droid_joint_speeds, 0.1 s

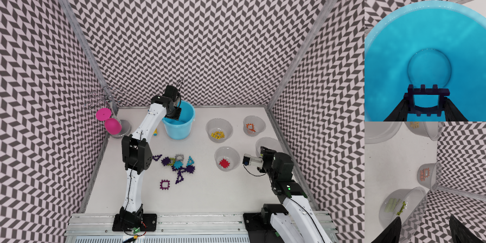R joints -2 37 22 -13 3 -89, 276 -319 157, 87 -8 -48, 48 -3 87, 63. L joints -19 125 127 -62 -2 0, 510 128 188, 46 -14 -87, -32 -95 -1, 48. Camera -103 74 892, 63 1 -78, 0 -100 -1

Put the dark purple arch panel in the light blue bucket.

[0.00, 0.00, 0.00, 0.00, 0.00, 0.00, 0.32, -0.01, 0.02, -0.11, 0.03, -0.03, 0.00, 0.66]
